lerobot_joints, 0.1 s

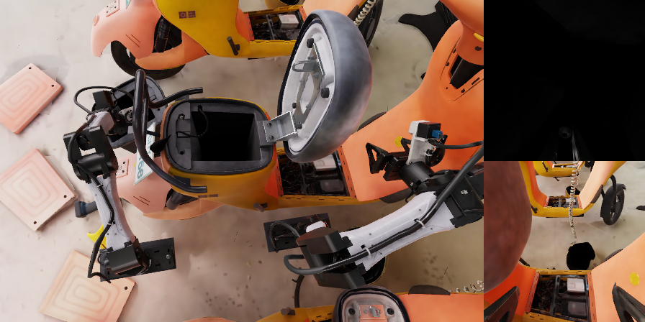R joints -74 68 77 -77 -53 -60, 191 -432 737, 84 0 -55, -2 -100 -3, 92. L joints 10 166 118 -22 7 71, 563 338 247, 35 -5 -93, -84 -46 -29, 12. Camera 51 2 1321, 24 -11 -96, -15 -98 8
{"right_j1.pos": -73.6, "right_j2.pos": 68.2, "right_j3.pos": 77.4, "right_j4.pos": -76.9, "right_j5.pos": -53.1, "right_j6.pos": -60.0, "right_grip.pos": 100, "left_j1.pos": 9.7, "left_j2.pos": 165.9, "left_j3.pos": 117.6, "left_j4.pos": -22.0, "left_j5.pos": 6.9, "left_j6.pos": 71.4, "left_grip.pos": 13}

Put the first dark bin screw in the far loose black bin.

{"right_j1.pos": -73.6, "right_j2.pos": 68.2, "right_j3.pos": 77.4, "right_j4.pos": -76.9, "right_j5.pos": -53.1, "right_j6.pos": -60.0, "right_grip.pos": 100, "left_j1.pos": 9.6, "left_j2.pos": 168.9, "left_j3.pos": 118.6, "left_j4.pos": -17.0, "left_j5.pos": 7.6, "left_j6.pos": 71.9, "left_grip.pos": 6}
